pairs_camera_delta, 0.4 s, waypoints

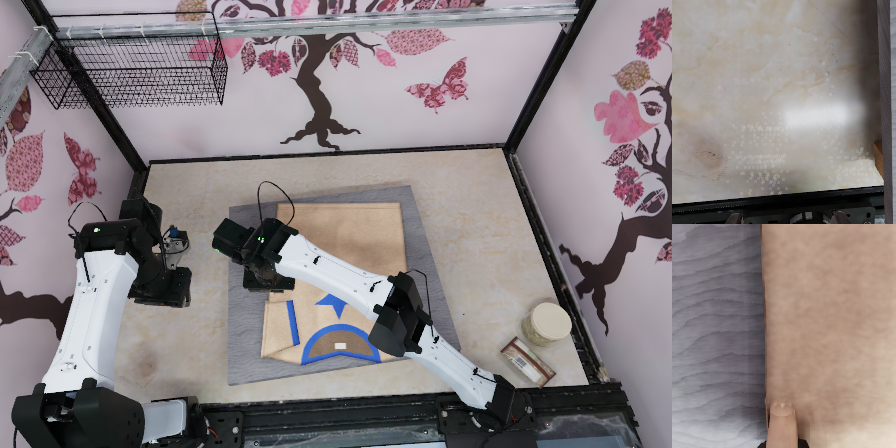R -141 133 869, -10 40 91, 100 4 9, 12. L -318 150 780, 2 52 85, 100 7 -6, 41. Camera 922, -1 -54 -84

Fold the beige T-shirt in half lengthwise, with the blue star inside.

R: position x=+30 y=-55 z=-82 rotation rx=+0.5 ry=-9.2 rz=+5.6 grip=-12 | L: position x=+0 y=+0 z=+0 grip=+1
